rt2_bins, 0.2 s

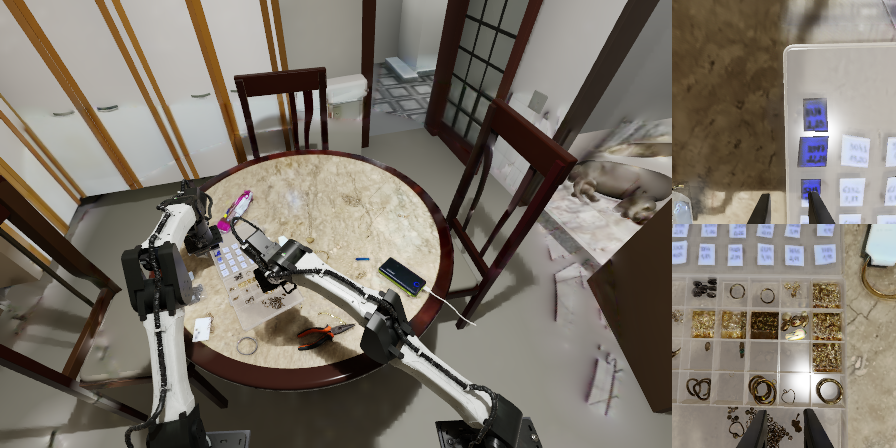R 395 181 75, 44 28 -85, 51 -86 -1, 22. L 520 402 41, 17 10 -98, 48 -88 0, 22. Camera -96 6 799, 69 -1 -72, -4 -100 -2

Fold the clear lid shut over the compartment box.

0 128 122 126 124 134 127 195 128 128 128 128 128 128 193
